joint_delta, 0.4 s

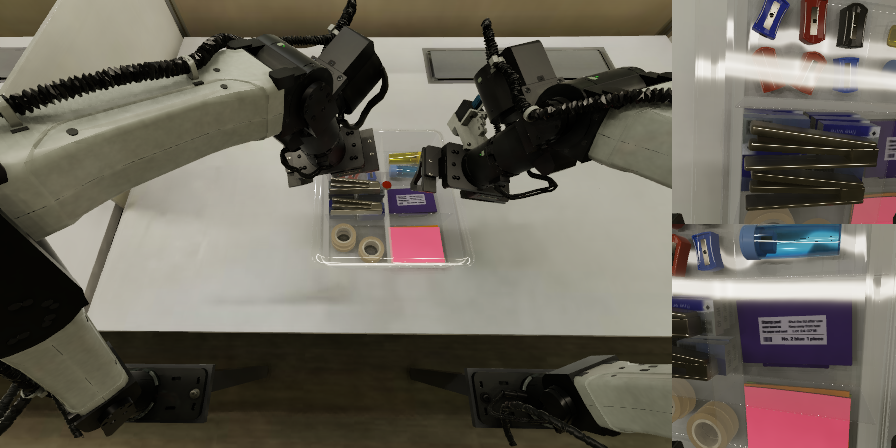R joints 19 91 66 -48 -11 21, 315 -170 119, 21 27 -94, 1 -96 -28, 94. L joints -43 116 98 -54 -3 -49, 346 6 123, 26 -17 -95, 9 -97 20, 94. Camera 51 1 548, 42 1 -91, 1 -100 -1

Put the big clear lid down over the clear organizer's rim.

R504476505509468493501 L490500519505510496499
